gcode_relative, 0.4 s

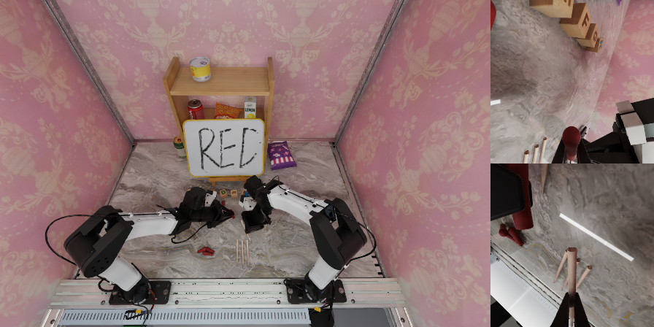R 193 -71 72, -23 39 -89, 34 -82 -45, 5. L 260 -3 77, 24 -81 -53, 25 -47 84, 11. Camera -122 -64 874, 63 0 -78, -1 -100 -1

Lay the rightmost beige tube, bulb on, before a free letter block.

T1 G91 G1 X1.2 Y0.5 Z-0.1 A0.1 B-0.1 C-0.3 S0.9
T2 G91 G1 X-0.5 Y-0.8 Z0.1 A-0.1 B0.0 C0.1 S7.6
